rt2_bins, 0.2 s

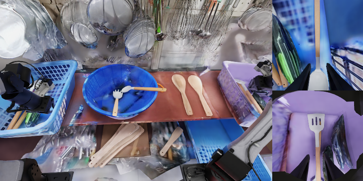R 372 -698 80, 42 -7 -90, -10 -99 3, 40. L 277 353 67, 29 -5 -95, -14 -99 1, 42. Camera -69 -5 558, 67 -6 -74, -6 -100 3

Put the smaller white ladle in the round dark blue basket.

0 138 122 113 123 124 128 145 133 132 116 135 128 130 137
